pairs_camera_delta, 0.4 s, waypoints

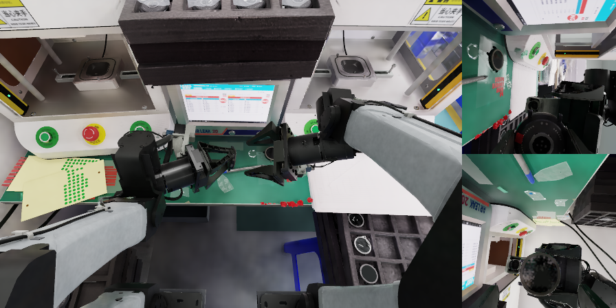R 43 9 467, -87 15 48, -7 91 -42, 69. L -7 10 475, 88 -27 40, 21 -53 -82, 45. Camera 548, 0 -51 -86

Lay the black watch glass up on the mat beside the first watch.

R: position x=-2 y=+0 z=-5 rotation rx=-0.1 ry=-0.7 rz=+0.5 grip=+1 | L: position x=+0 y=-1 z=-2 rotation rx=+0.4 ry=+0.3 rz=+0.2 grip=-7
